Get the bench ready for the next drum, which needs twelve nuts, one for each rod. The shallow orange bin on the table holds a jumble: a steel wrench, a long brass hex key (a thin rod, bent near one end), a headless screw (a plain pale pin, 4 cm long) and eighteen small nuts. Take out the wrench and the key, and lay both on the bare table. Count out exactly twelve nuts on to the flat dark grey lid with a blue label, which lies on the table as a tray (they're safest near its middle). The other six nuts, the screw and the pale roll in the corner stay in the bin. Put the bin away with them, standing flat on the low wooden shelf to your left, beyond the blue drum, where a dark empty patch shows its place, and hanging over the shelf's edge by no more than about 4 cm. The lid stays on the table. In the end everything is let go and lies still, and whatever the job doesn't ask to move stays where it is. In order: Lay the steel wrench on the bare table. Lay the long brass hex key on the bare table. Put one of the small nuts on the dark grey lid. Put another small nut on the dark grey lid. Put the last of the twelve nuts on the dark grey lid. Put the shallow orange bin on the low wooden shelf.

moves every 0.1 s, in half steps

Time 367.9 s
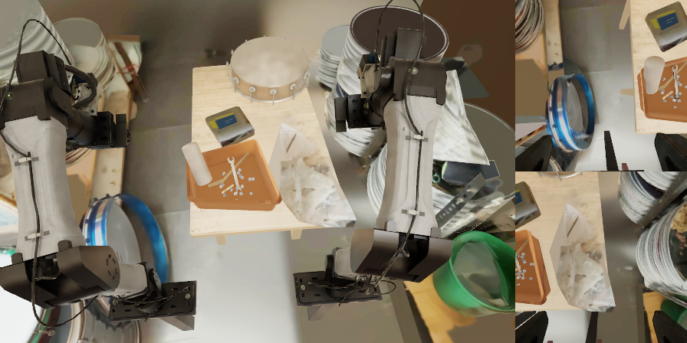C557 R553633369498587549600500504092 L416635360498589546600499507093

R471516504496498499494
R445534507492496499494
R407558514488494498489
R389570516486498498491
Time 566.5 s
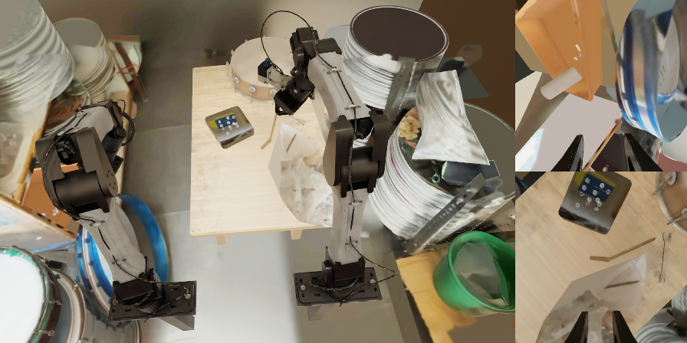C557 R513663407466591524559501581023 L378689368440577478580557480038

L504496503
L502496500
hold
L502496500
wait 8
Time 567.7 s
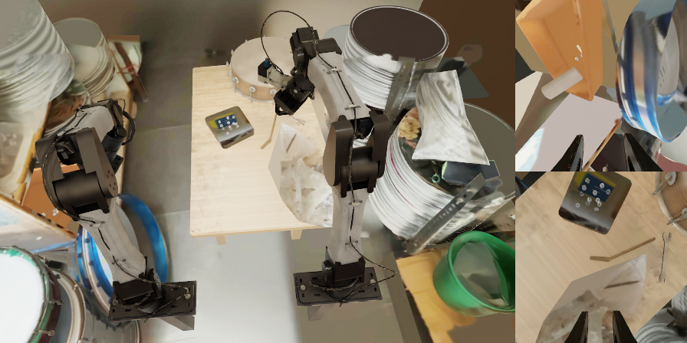C557 R513663407466591524559501581023 L379688368440577478580557481038

hold
hold
hold
hold
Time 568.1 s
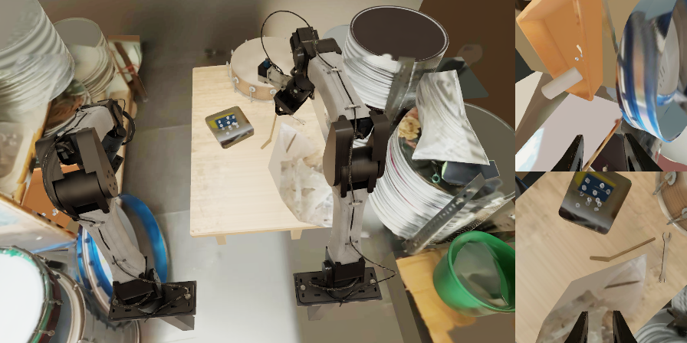C557 R513663407466591524559501581023 L379688368440577478580557481038

done
